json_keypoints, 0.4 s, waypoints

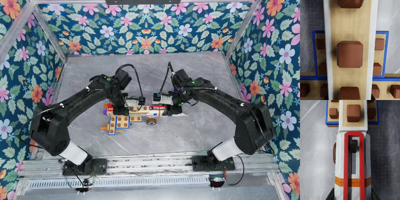R 235 -77 141, -1 54 -84, 100 0 -1, 41. L 236 106 134, -1 -25 -97, -100 1 1, 33. Camera -148 10 877, 51 -2 -86, -3 -100 1
{"right": {"points": [236.2, -142.0, 241.9, 204.4, -77.0, 141.5, 265.1, -76.9, 140.7]}, "left": {"points": [236.6, 136.2, 250.1, 209.3, 106.5, 134.0, 262.2, 106.1, 133.8]}}

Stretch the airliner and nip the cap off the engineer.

{"right": {"points": [254.5, -207.4, 267.1, 242.6, -143.2, 165.9, 262.6, -143.2, 165.6]}, "left": {"points": [255.0, 104.5, 282.4, 247.5, 76.2, 165.6, 267.5, 76.4, 166.0]}}
